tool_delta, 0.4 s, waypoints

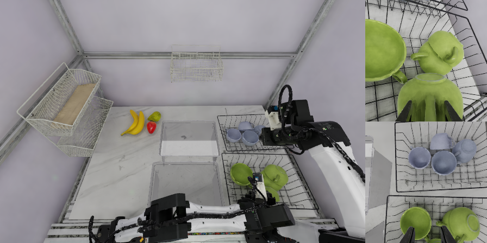R 340 524 356, -1 86 51, 100 1 1, 30. L 335 680 186, 51 58 63, 85 -47 -26, 33. Camera 796, 1 76 64, 100 -1 0

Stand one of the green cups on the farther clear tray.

R500500500500500500499 L502505500496498498501
